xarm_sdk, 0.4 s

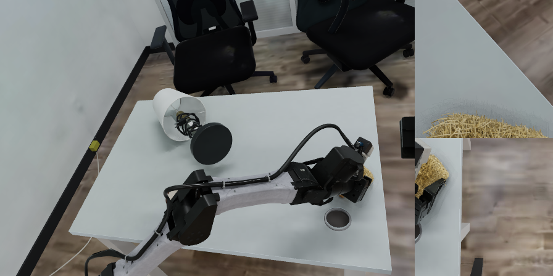R 267 -349 298, 45 2 -89, 2 -100 -2, 92. L 394 -235 20, 61 -45 -66, -60 -80 0, 51. Camera -146 -197 805, 61 38 -70, 24 -93 -29
right.set_servo_cartesian([267.4, -349.4, 298.2, -178.9, -27.0, 0.4])
right.set_gripper_position(850)
left.set_servo_cartesian([393.8, -235.5, 19.7, -179.6, -48.9, -36.9])
left.set_gripper_position(474)

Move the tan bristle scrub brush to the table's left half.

right.set_servo_cartesian([267.5, -349.4, 298.3, -178.9, -27.1, 0.4])
left.set_servo_cartesian([387.4, -224.7, 66.2, -178.4, -47.0, -37.8])
left.set_gripper_position(421)
